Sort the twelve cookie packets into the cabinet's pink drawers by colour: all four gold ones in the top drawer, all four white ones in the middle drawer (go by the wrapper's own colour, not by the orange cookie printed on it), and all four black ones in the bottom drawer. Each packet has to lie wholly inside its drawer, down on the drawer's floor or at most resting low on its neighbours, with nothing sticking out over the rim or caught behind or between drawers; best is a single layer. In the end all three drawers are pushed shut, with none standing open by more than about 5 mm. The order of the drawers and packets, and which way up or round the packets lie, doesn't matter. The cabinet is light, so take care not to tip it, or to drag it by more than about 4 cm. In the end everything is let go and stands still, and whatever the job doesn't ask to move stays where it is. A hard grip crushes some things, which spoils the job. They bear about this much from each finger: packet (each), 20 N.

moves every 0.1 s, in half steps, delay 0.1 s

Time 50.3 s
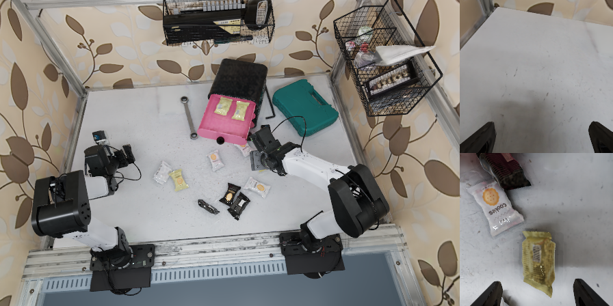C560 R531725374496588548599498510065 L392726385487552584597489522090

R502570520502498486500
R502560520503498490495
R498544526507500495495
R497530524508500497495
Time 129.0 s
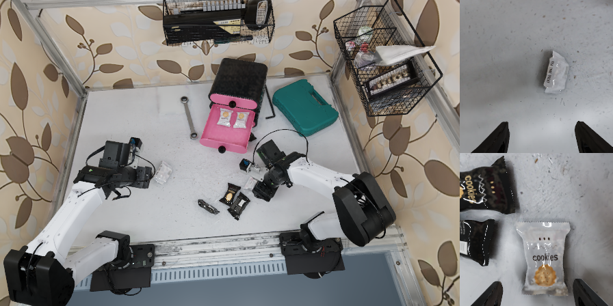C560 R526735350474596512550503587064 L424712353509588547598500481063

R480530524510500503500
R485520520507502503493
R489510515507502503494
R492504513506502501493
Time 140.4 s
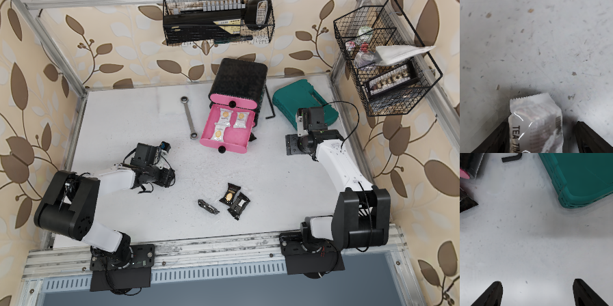C560 R559712381497588548600500508064 L437741368520587544592499460063

L494512495
L491512491495498503500
L491512491495498503500
L491512491495498503500
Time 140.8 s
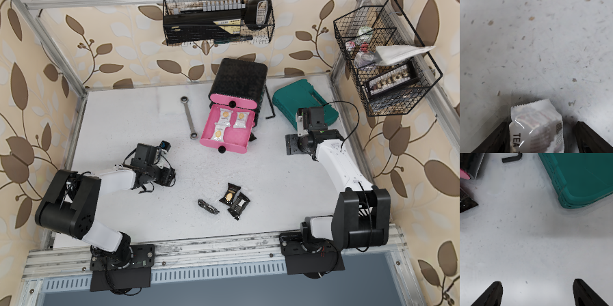C560 R559712381497588548600500508064 L437741369521586546592499460063

L493512490495498503500
L493512490495498503500
L493512490495498503500
L493510490495498503500
L492510489493498505500
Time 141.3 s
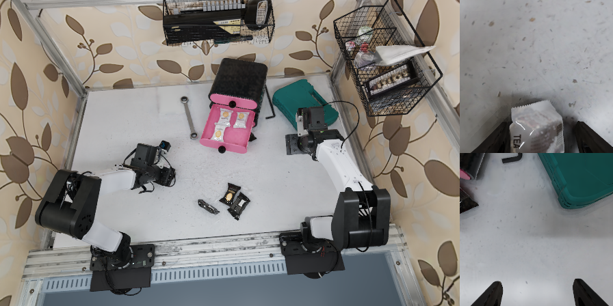C560 R559712381497588548600500508064 L437741369521586547592499461063

L492510489493498505500
L493510490495498503500
L494510492495498503500
L494508492
L494508492
L494508492
L494508492
L494508492
L494508492
L494508492
L494508492
L494508492
L494504492
L494502492
L494502492
L494502492
L494502492495498503495
L494502492495498503495
L494502492495500503493
L494502492495500503493
L494502492495500503493
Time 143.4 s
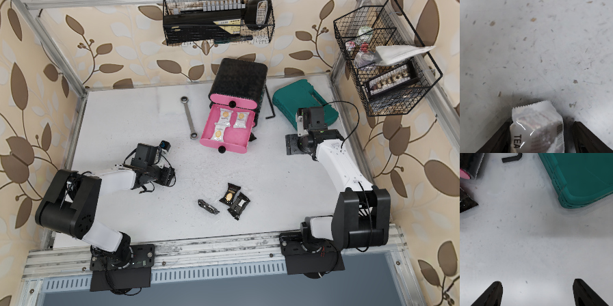C560 R559712381497588548600500508064 L437741369520586547592499462056

L496502491497500502495
L494502492497500502494
L494502492497500502495
L495502493497500502494
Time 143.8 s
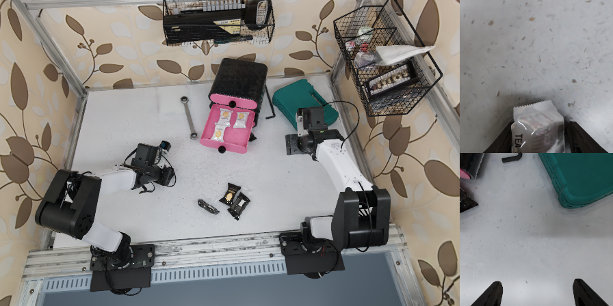C560 R559712381497588548600500508064 L438741369520586546592499461048

L495502493
L497502495497500502495
L497502495
L497502495498500501495
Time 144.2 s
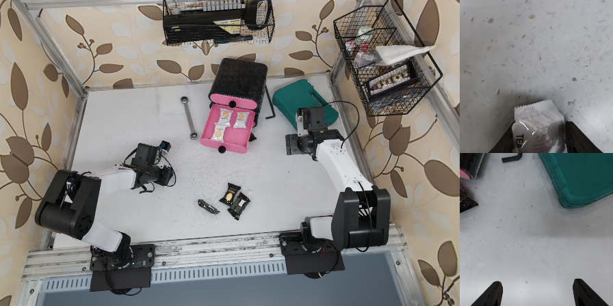C560 R559712381497588548600500508064 L437741368520587545592499461042

L498502497
L498502497500500500494
L498502497500500500495
L498502497500500500495
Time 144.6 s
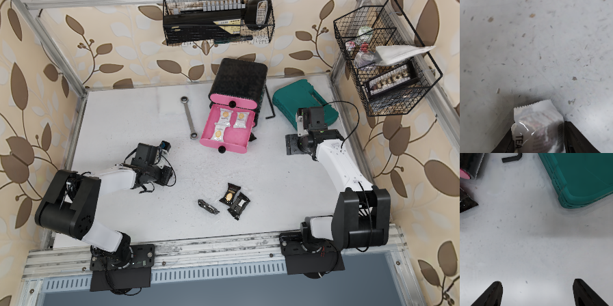C560 R559712381497588548600500508064 L437741368520587545592499461039

L498502497500500500507
L498492497
L498482497
L499464498
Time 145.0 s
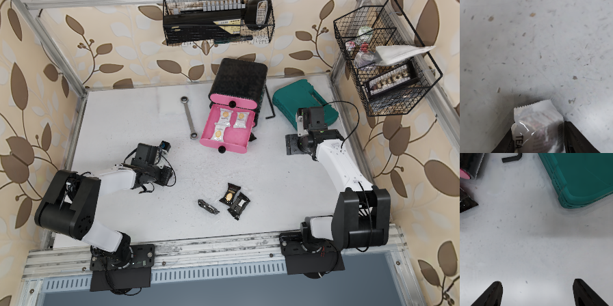C560 R559712381497588548600500507064 L437741368519587545592499462039

L503448505
L508420514505502497500
L514396527510502493500
L520386542519502489500
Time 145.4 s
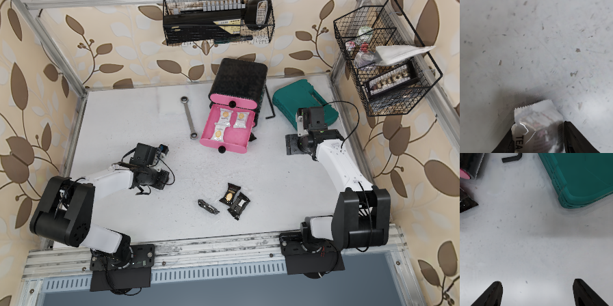C560 R559712381497588548600500507064 L434738362514592536593500463039

L523392547524504488500
L522422541521504488500
L522440541519504489500
L523446547522504487500
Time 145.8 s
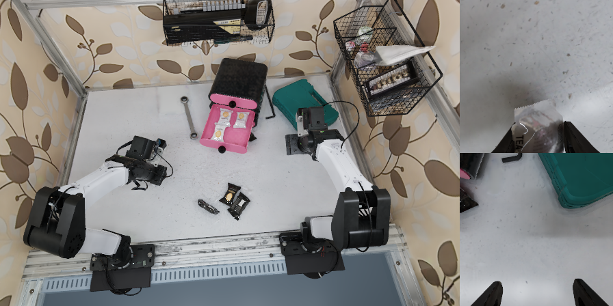C560 R559712381497588548600500507064 L434731361513593535593501463039

L525442553527504486500
L527440559528502485500
L527440559528502485500
L525446556527502486500
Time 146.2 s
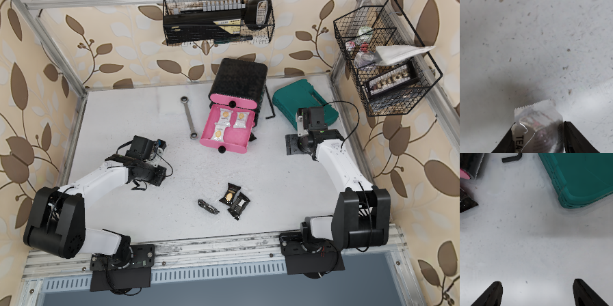C560 R559712381497588548600500507064 L434731361513593533593501462039

L520460542522502489500
L514476527514502492500
L509488516508502494500
L507494510505502497500
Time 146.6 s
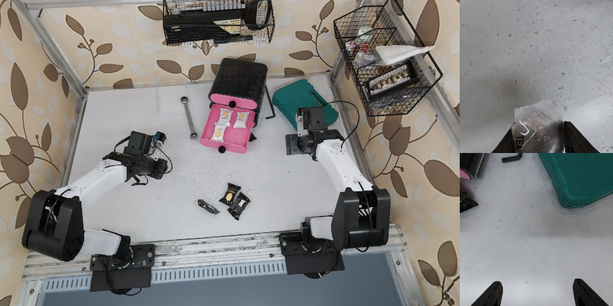C560 R559712381497588548600500507064 L436725367517589543592500462039

L503496505
hold
hold
hold
